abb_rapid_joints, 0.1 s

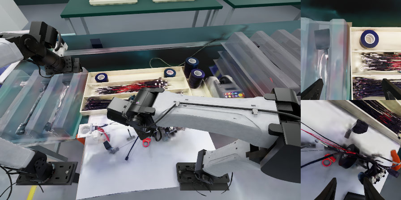R joints 68 82 63 -70 23 36, 151 -112 155, 38 -13 -92, 47 -83 31, 45. L joints -8 92 81 -48 -7 -12, 405 273 211, 52 5 -85, 10 -99 0, 94. Camera -72 -104 626, 59 0 -81, 0 -100 0
T_ROB_R: MoveAbsJ [68.4,82.0,63.5,-70.1,23.5,36.0], vmax, fine, tool0;
T_ROB_R: g_MoveTo 45.4;
T_ROB_L: MoveAbsJ [-8.4,92.4,81.1,-48.4,-7.2,-12.4], vmax, fine, tool0;
T_ROB_L: g_MoveTo 94.1;

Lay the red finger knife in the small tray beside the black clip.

T_ROB_R: MoveAbsJ [81.3,75.7,55.3,-64.2,30.2,67.4], vmax, fine, tool0;
T_ROB_R: g_MoveTo 45.3;
T_ROB_L: g_MoveTo 94.6;
